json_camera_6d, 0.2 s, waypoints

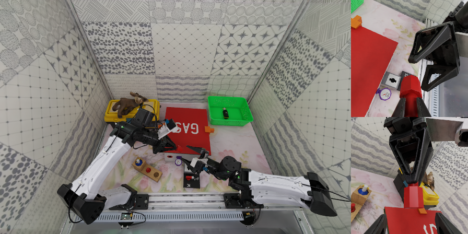R 51 167 647, -88 -40 26, 42 -91 2, 59. L -11 133 637, 82 39 42, 19 51 -84, 15. Camera 886, 2 -63 -77
{"right": {"position": [0.051, 0.167, 0.647], "rotation": [-0.231, -0.124, -0.965, 0.416, -0.909, 0.017], "gripper": 0.059}, "left": {"position": [-0.011, 0.133, 0.637], "rotation": [0.545, -0.766, -0.341, 0.188, 0.507, -0.841], "gripper": 0.015}}

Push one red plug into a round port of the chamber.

{"right": {"position": [0.045, 0.161, 0.646], "rotation": [-0.225, -0.115, -0.968, 0.431, -0.902, 0.007], "gripper": 0.060}, "left": {"position": [-0.011, 0.133, 0.637], "rotation": [0.545, -0.765, -0.343, 0.186, 0.510, -0.840], "gripper": 0.000}}
